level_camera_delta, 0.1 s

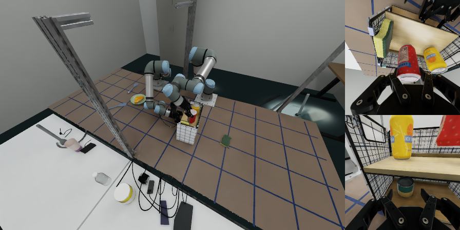R 134 880 742, 93 34 -15, -16 -1 -99, 85. L 164 669 623, 61 79 -5, 7 0 100, 67. Camera 955, 0 74 67, 100 -1 0

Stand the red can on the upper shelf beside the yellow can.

R500500500500500500499 L504513497500500500460
